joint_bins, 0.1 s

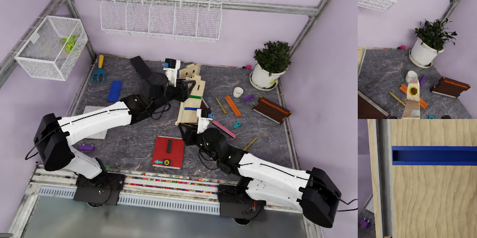R joints 58 57 24 15 11 42, 213 -32 191, 67 68 -29, 43 -68 -60, 29. L joints -48 83 65 6 -7 -29, 337 -35 313, 74 -64 -22, -50 -73 46, 34. Camera -160 -30 888, 50 3 -87, 10 -100 2

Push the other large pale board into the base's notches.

128 128 128 128 128 128 0 128 128 128 128 128 128 97
